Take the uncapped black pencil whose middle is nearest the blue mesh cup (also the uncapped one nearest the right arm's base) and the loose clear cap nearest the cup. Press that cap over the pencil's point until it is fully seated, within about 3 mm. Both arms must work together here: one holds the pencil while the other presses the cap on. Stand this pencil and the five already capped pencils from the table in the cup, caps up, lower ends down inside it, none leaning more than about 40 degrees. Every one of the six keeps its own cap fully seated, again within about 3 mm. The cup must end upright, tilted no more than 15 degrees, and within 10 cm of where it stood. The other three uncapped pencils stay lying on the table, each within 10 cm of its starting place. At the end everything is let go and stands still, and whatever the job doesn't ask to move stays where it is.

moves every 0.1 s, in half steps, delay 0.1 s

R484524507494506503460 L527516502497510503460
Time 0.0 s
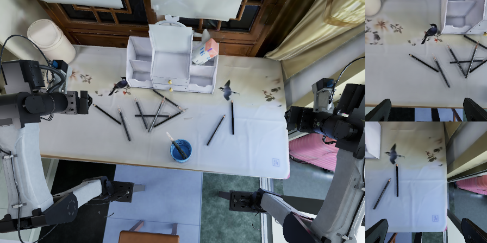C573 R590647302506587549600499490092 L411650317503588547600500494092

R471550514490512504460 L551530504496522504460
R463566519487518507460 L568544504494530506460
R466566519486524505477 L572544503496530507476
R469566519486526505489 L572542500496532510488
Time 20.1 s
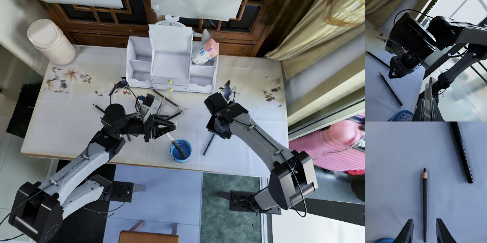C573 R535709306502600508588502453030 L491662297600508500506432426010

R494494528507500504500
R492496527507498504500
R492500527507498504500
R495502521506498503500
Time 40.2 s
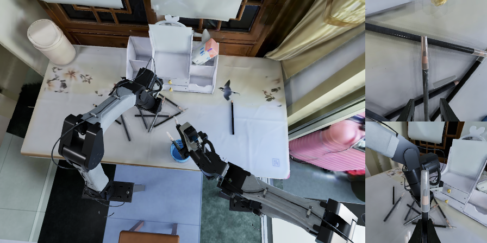C573 R492661298443517580581499558007 L468713334526596509590479462034

hold
R501508496
R503518492
R506542489
R507562485
R509582483
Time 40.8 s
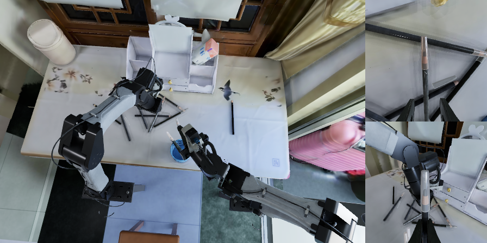C573 R494665297443514581581500558007 L468713334526596509590479462034

R507592482
R505590485496500493500
R504580487496502493500
R504566490496502493500
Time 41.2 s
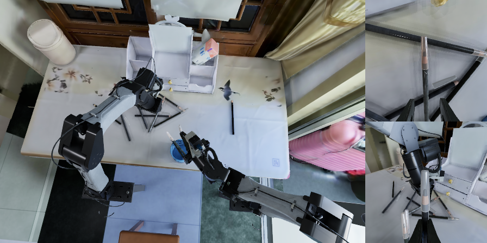C573 R495675295442514580581500559007 L468713334526596509590479462034

R504560490496502493500
R503550492496502496500
R502544490496502496500
R500540492496502496500
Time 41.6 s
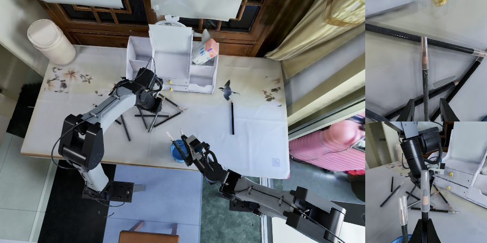C573 R496683294442514580581500559007 L468713334526596509590479462034

R500532494
R501532496
R502530493
R502534493
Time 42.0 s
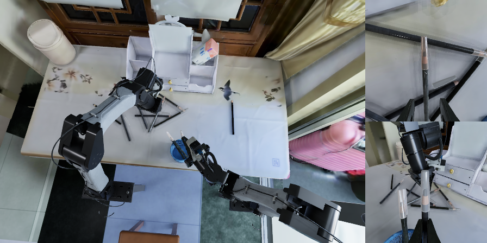C573 R497685293442514580581500559007 L468713334526596509590479462034

R500530494
R500524497
R499518496
R499516496
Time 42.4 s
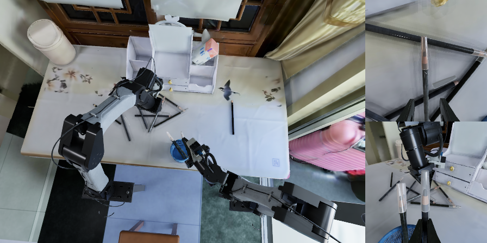C573 R497687293442515580581499559007 L468713334526596509590479462034

R499516496
R500516497
R501512499
R500506500
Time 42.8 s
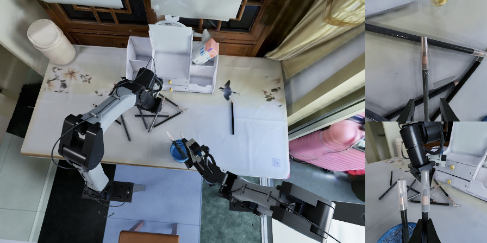C573 R497689292442516580581499559007 L468713334526596509590479462034

hold
hold
hold
hold
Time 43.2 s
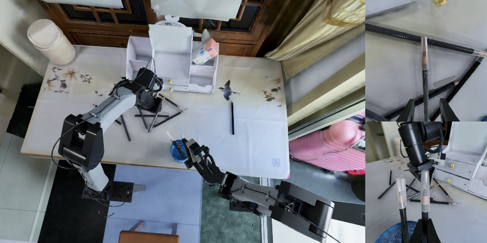C573 R497689292443517580581499558007 L468713334526596509590479462034

R500500500500500500524 L500514492
R500500500500500500524 L500528483
R501498496500500500513 L499540476
R506494492 L498546469493498504500
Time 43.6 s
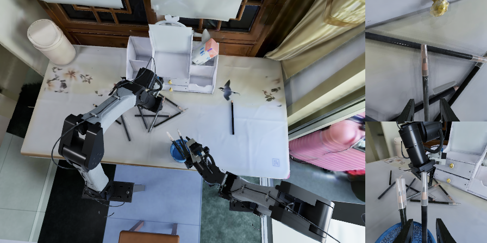C573 R497689292443517580581499558030 L469714335528595512590479461034

R519486473 L502536476494498503500
R533474460 L500534477493498504500
R532462441499498501500 L498530477493498504500
R528462431497498500500 L495528477493498504500
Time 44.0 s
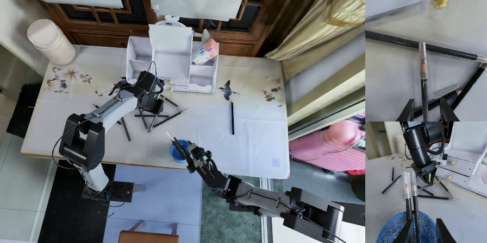C573 R500688285442520579580497560030 L470717335528595513590479461034

R523466428494498500500 L493524476491500505500
R516472430492498500500 L495522477490500504500
R507474429487498498500 L495522477493500504500
R497464431487498501500 L495520477493500504500
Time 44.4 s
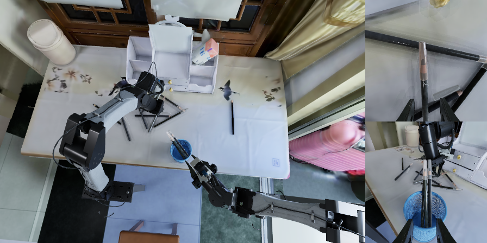C573 R502688272439529574575493565030 L470718335528595513590479461034

R490446438487500510500 L495516480493500504500
R488442447488502514500 L497508489
R491448459488504514500 L497506494
R491454467490504513500 L499504496
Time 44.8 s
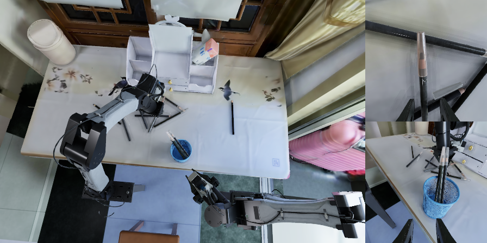C573 R502688260438538568571492570030 L469719332527596511590479461034

R489456474491504514500 L499504496
R489458480493504513500 L499502496
R492464486494504511500
R492466489496504510500
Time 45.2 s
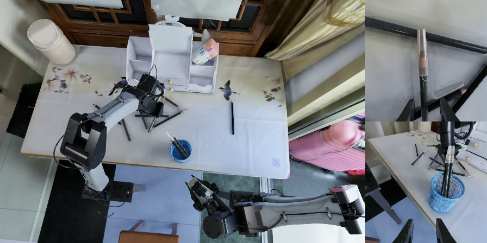C573 R502686255437541566571495571030 L469720332526596510590479462034

R492468489494502508500
R490468487496502507500
R490468484496502507500
R490470487496502507500
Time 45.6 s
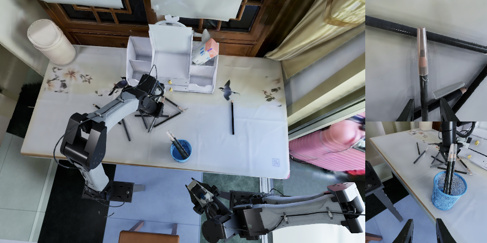C573 R502685252437543565570495571030 L469720332526596510590479462034

R492468494496502510500
R492468500498504510500
R492470500500502508500
R492470500500502508500
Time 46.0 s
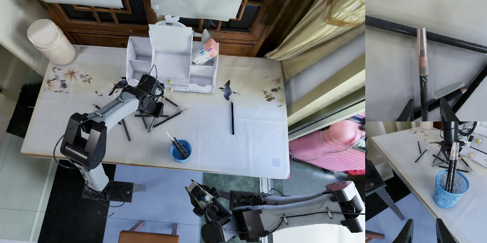C573 R502685251437544564570497571030 L469720332526596510590479462034

R493472501500502508500
R493476501500502506500
R499486501
R499492501
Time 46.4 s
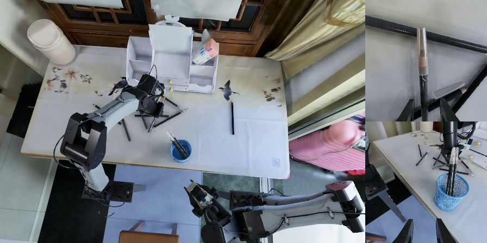C573 R500682251436542565571499571030 L469720332526596510590479462034

hold
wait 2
L501500501500500500494
L501498501500500500494
L501500501500500500488
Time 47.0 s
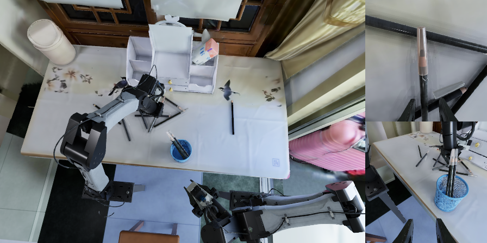C573 R500682251436542565571499570030 L469720332526596510590479462028

L500498503501500499488
L500498503501500499488
L500500503501500499490
L500500503500500500492
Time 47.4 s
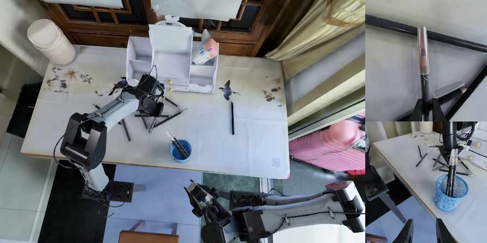C573 R500682251436542565571499570030 L469720331526596509590479462009

L500498503500500500494
L500498503501500499495
L500498503501500499495
L500500503500500500495
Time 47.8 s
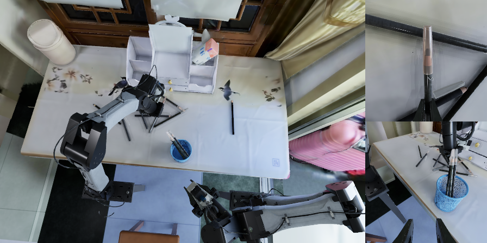C573 R500682251436542565571499570030 L469720331526596509590479462008

L500488503500500500504
L500474503
L500432483506498497500
L502390468511498495500
L511354459530496488500
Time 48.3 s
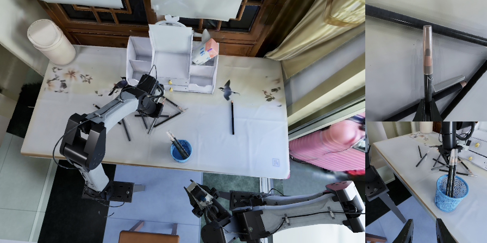C573 R500682251436542565571499570030 L468717329525597507590480462008

L518346455543494484500
L517360448546490484500
L514374451544488482500
L508382453544486482500
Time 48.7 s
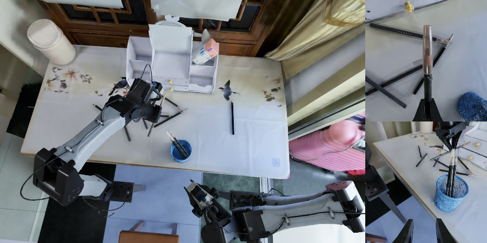C573 R500682251436542565571499570030 L472691320534589531588480458008

L507382455546484484500
L505380456546482484500
L504380458546482484500
L501380460547480483500
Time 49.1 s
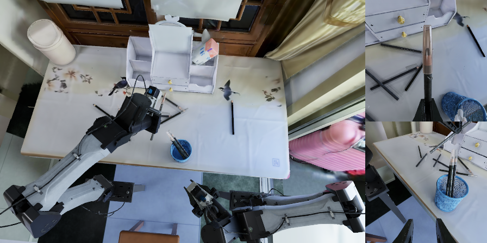C573 R500682251436542565571499570030 L476671311542574553588482456008

L499382462547480483500
L495382463547478483500
L492380466547476483500
L498384469551476481500
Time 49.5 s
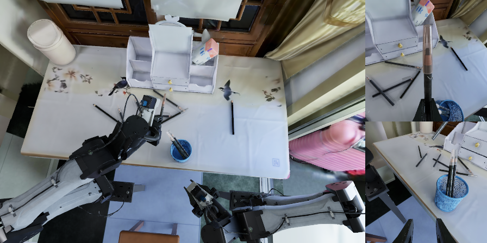C573 R500682251436542565571499570030 L479655303546558568587485454008

L502384473553476477500
L516428482551474478500
L527480488548474484500
L513522496533476499500
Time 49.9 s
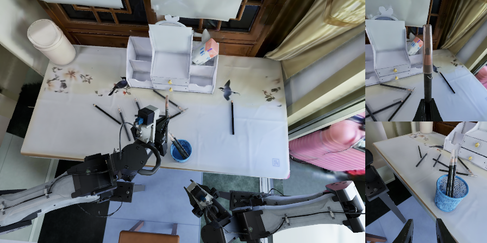C573 R500682251436542565571499570030 L487639297550527582587481454008

L507556499524478510500
L510560496523482506500
L521574488524486508500
L511562492517490514500
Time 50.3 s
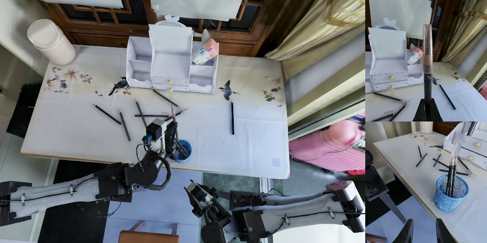C573 R500682251436542565571499570030 L493646295544509589589480458008

L499564490510492519500
L490552490505494511500
L493556487504496507500
L495554489503496509500
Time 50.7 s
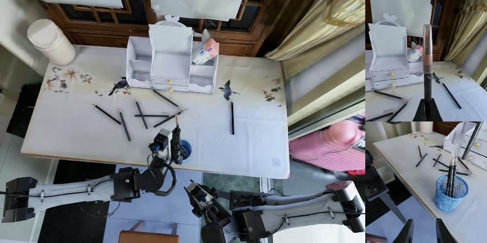C573 R500682251436542565571499570030 L493656293542508590590485460008

L496544490503498509500
L496534490503498506500
L496526493503498506500
L497524494501498507500
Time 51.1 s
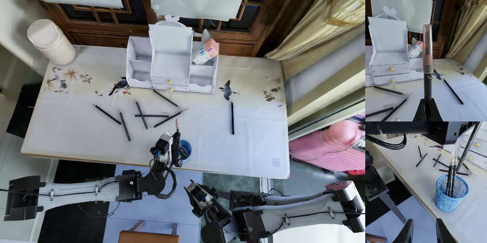C573 R500682251436542565571499570030 L493662292541508591591486460008

L496522496501498507500
L497520494
L497522494
L497522494
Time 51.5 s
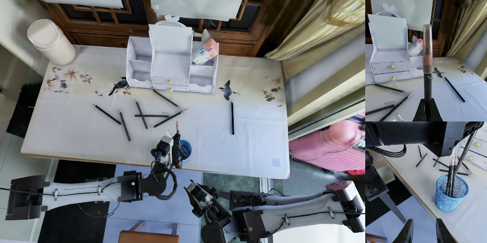C573 R500682251436542565571499570030 L493664291541509591591487460008

L496516496
L496510496
L497506497
L497506497
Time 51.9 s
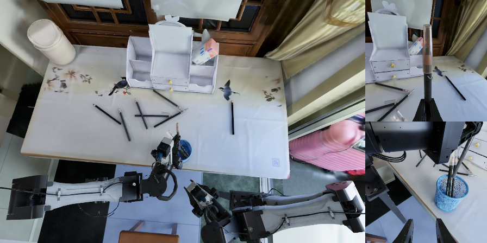C573 R500682251436542565571499570030 L493666291541509591591488460008

L496506499
L497506497
L499504499
hold
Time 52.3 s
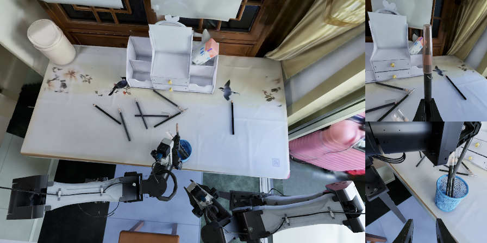C573 R500682251436542565571499570030 L493666291541509591591488460008

hold
hold
L490508496501500496500
L479514490503500492500
L483540486
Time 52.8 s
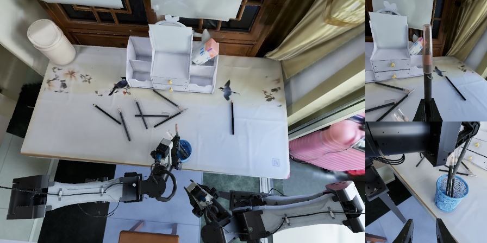C573 R500682251436542565571499570030 L492668290541507591591486460008

L490554484
L499568484
L499570484
L499556487
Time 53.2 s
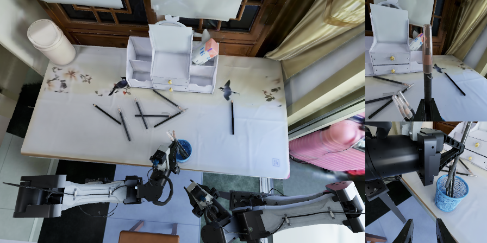C573 R500682251436542565571499570030 L491676287541505591590484460008

L499544490
L499534493
L500532494
L499526496
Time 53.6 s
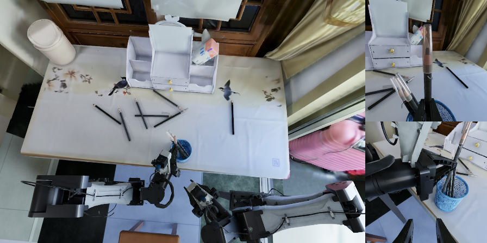C573 R500682251436542565571499570030 L491683285541506591591486460008

L500522497
L500514497
L500514497
L501514496
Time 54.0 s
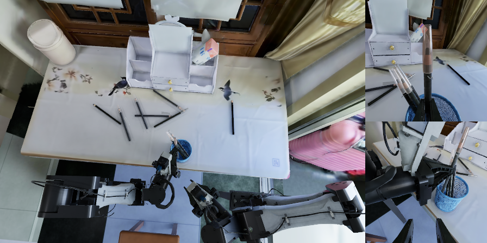C573 R500682251436542565571499570030 L491687285541506591591487460008

L501518496
L500514497
L500508500
L500504500
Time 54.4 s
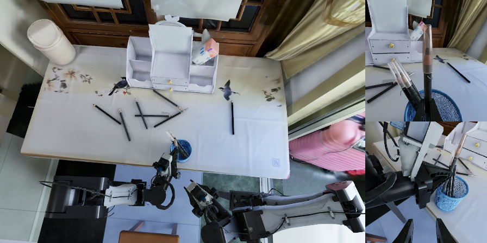C573 R500682251436542565571499570030 L491689284541506591591488460008

hold
hold
hold
hold
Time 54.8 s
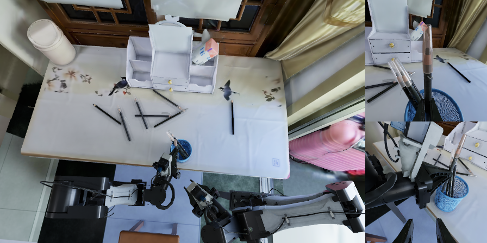C573 R500682251436542565571499570030 L491689284540506591591487460008

L500500500497500497523
L501500499499500499523
L501498499499500499513
L501496499
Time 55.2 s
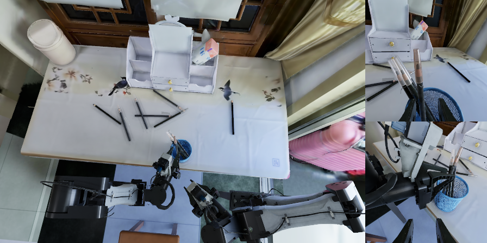C573 R500682251436542565571499570030 L491690284540506591591486461029

L501496501
L501494501
L499492496
L497490491
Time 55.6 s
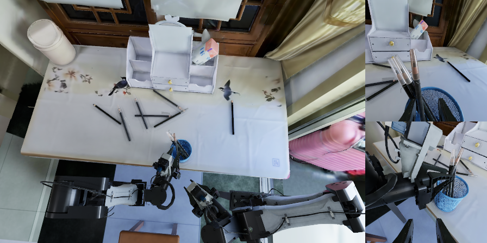C573 R500682251436542565571499570030 L491690284541507591591487461029

L489480471
L480472456
L451474469489494494500
L424480493479486490500
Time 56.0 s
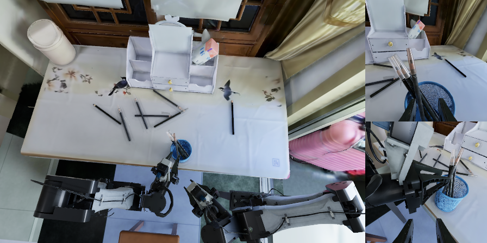C573 R500682251436542565571499570030 L488690278542511590591498458029

L428472506472482471500
L444472520466480455500
L450484532461480457500
L455496534461484465500
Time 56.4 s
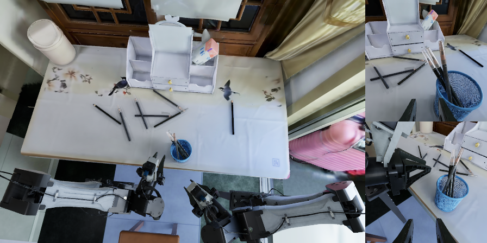C573 R500682251436542565571499570030 L473689280533522592594494467029

L462504545457484472500
L468510553454486481500
L487508538463492488500
L495512538462498492500
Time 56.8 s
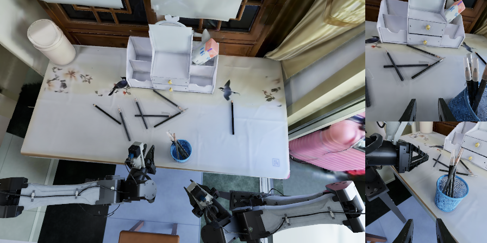C573 R500682251436542565571499570030 L464690289524537590596478483029

L495514549456496495500
L490518562452494499500
L496516562449498499500
L499522562448502500500
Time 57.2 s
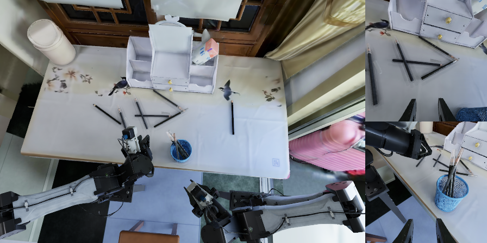C573 R500682251436542565571499570030 L458693300514556582597474500029

L499522562448502498500
L502520562448504495500
L500514564449502493500
L499512568451500492500
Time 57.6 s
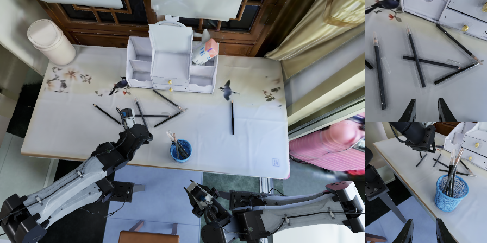C573 R500682251436542565571499570030 L453698311506578562596479516029

L499512571453498492500
L496512573455498491500
L493510576456496492500
L490510579456494492500
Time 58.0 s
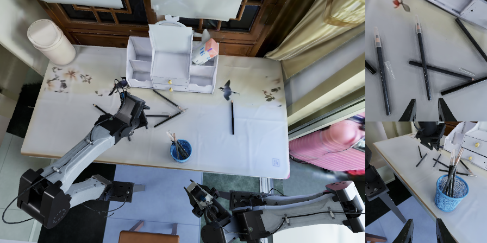C573 R500682251436542565571499570030 L449701320502591541595485528029

L491510580459494492500
L497506561475498491500
L500520547483500491500
L499528534486500491500
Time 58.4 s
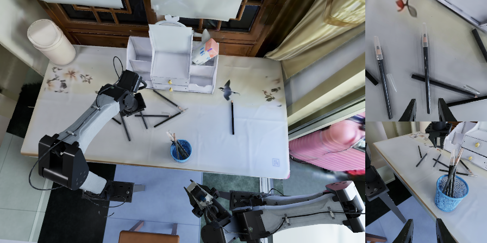C573 R500682251436542565571499570030 L446703331501598522593491537029

L495536532483498494500
L494534528485498495500
L497526525490500496500
L498518524493500496500
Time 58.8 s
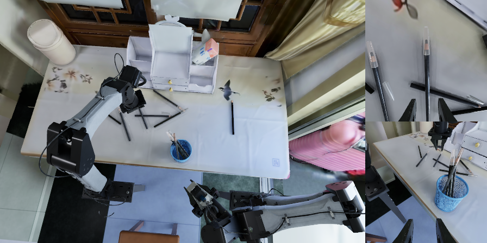C573 R500682251436542565571499570030 L446708334501599514592494540029

L498518518496502496500
L500518514496502496500
L498520510
L498524510
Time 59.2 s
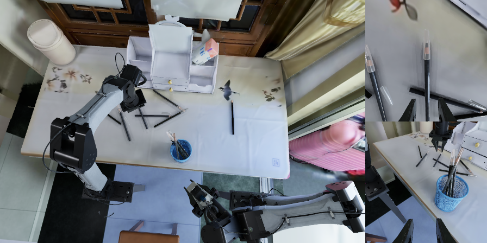C573 R500682251436542565571499570030 L445711335501599511591495540029

L498526510
L498522507
L496520501
L496520499
